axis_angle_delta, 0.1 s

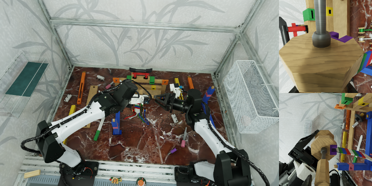R 299 -88 268, 32 94 -13, 7 -15 -99, 37. L 339 49 257, 76 -19 -62, -62 6 -78, 57. Camera -155 -23 967, 57 3 -82, 6 -100 0

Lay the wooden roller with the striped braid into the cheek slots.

right position: 0.6 0.7 0.1; rotation: 0.52 -0.08 -0.85 0.6; gripper: 3.7
left position: 0.0 -0.1 0.3; rotation: -0.72 -0.48 0.51 0.6; gripper: 1.5
